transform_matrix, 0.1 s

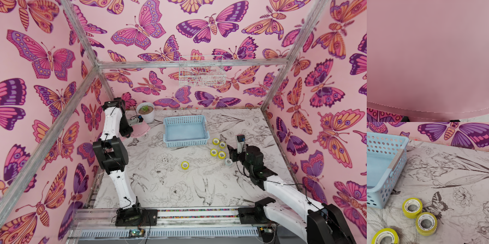R 321 -214 146, 90 20 -40, 23 -97 5, 56. L 408 403 151, 5 9 -99, -79 -61 -10, 32. Camera -120 63 895, 64 0 -77, -1 -100 -1
right matrix: 0.377 0.233 0.896 0.321 0.135 -0.971 0.196 -0.214 0.916 0.047 -0.398 0.146; gripper: 0.056
left matrix: 0.617 -0.785 0.047 0.408 -0.785 -0.612 0.094 0.403 -0.045 -0.095 -0.994 0.151; gripper: 0.032

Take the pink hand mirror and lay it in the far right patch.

right matrix: 0.358 0.290 0.887 0.304 0.172 -0.955 0.242 -0.191 0.918 0.066 -0.392 0.152
left matrix: 0.788 -0.613 0.048 0.397 -0.615 -0.787 0.051 0.366 0.006 -0.070 -0.998 0.154; gripper: 0.000
